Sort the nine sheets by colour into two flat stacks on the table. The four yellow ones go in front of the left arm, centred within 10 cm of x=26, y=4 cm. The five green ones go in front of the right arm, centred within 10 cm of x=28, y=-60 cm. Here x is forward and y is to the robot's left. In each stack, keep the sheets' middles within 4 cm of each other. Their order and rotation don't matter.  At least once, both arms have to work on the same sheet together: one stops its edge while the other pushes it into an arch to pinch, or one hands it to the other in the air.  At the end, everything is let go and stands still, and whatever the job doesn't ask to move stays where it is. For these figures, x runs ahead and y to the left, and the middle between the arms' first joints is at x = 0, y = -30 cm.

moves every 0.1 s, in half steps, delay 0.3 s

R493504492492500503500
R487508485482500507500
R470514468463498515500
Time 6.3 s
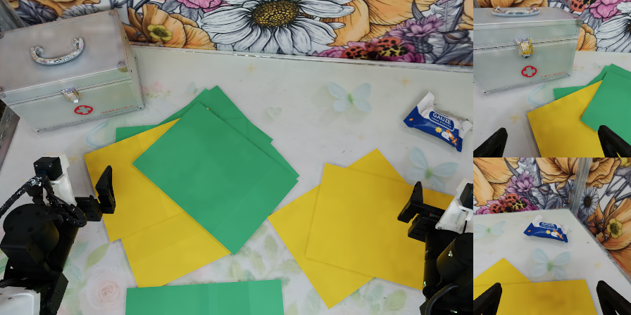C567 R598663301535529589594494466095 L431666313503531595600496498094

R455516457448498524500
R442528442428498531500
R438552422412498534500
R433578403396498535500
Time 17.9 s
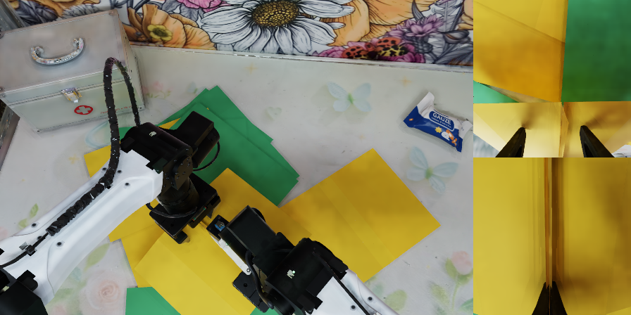C567 R512672266483598514564500577003 L487672285518597481565503576055

R496500504 L500506506502498502472
R496498504 L500506506502498502481
R494500504 L498504506502498502476
R496500504 L498506504502498502486
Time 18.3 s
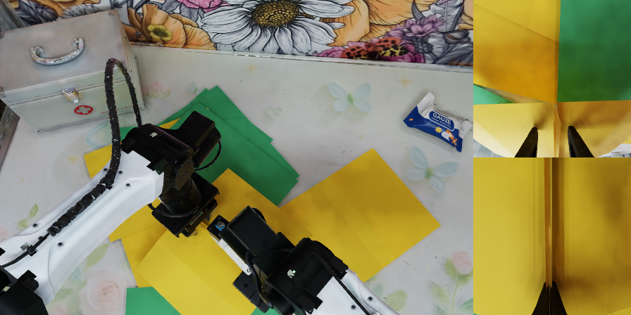C567 R512672266483598513564500577003 L487673286519597483565501576028

R496500504 L496504502
R496500504 L496504500
R496498504 L496504502
R496500504 L496504502
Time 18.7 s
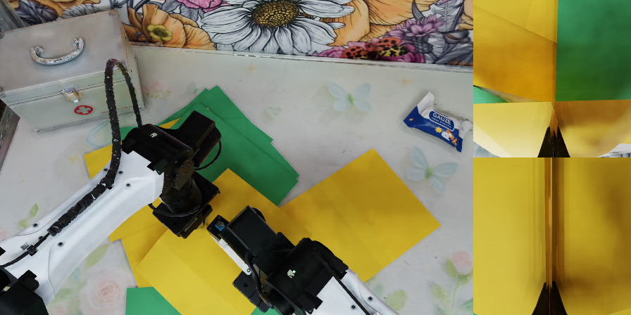C567 R512672266483598514564500577003 L488673286520597483564500577002

R496498504 L496504502
R496498502 L496502502
R496498502 L496502502
R496498502 L496502502
R496498504 L496502502
R496498504 L496502502
R496498504 L496502502
R496498502
R496498502
R496498502502500502520
R498498502502500500520
R500498500500500500533
R517504485493500492519 L510488495498500494498
R530498474491500491515 L514482493497500490498
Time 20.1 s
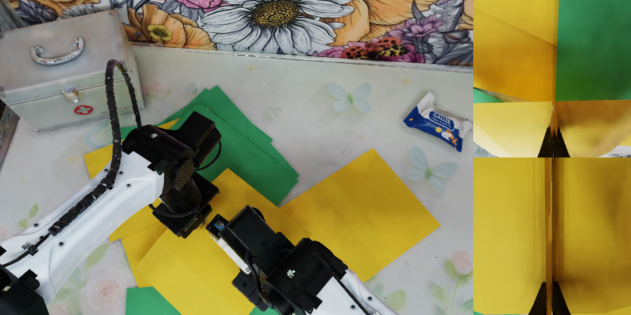C567 R511672268481597516564500577014 L487674287517597485564501577002

R540492465491500489505 L514482493497500490498
R553478454491500491511 L504484496497512492498
R566474443491500491509 L494484498498522494498
R570482441489502489510 L472486502498550494498
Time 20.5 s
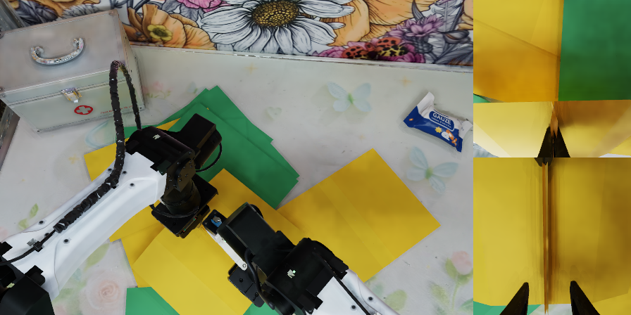C567 R509670269478596518564500577043 L486676287515598485564502577002

R566494443487500487505 L454490507500572496498
R549510456487500485500 L434498509498590498498
R539524463485500485500 L426504507496604500498
R534528471487500485500 L422506506496612502498
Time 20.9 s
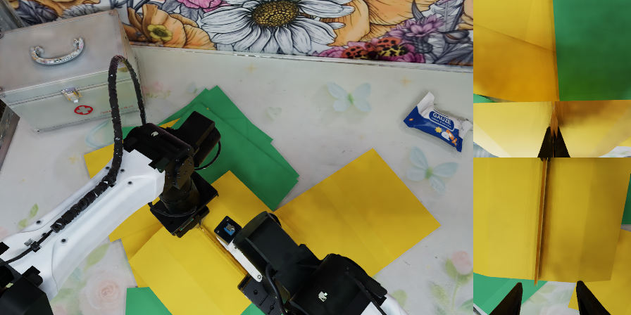C567 R514662264476595520564500577055 L485674287515597483573500568002

R530528474487500487500 L420504508498618502498
R545528481489502487500 L416502508498618502498
R559532488489506487500 L416502510498620502498
R593534507489512489511 L414502508498620502498
